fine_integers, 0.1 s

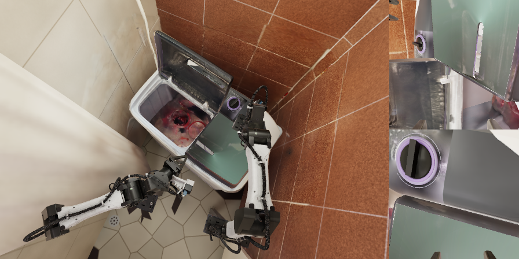R 454 -142 578, 49 7 -87, -11 -98 -14, 34. L 219 52 558, 78 -43 -45, -44 13 -89, 47. Camera 131 -22 1392, 27 9 -96, 32 -95 0
45356,-14243,57821,-29277,2169,-7543,3404,21852,5238,55788,-12815,19426,-12661,4742

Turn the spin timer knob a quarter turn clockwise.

51232,-10461,56664,-27842,5214,-7242,3264,21648,4909,55841,-12489,19967,-12370,4664
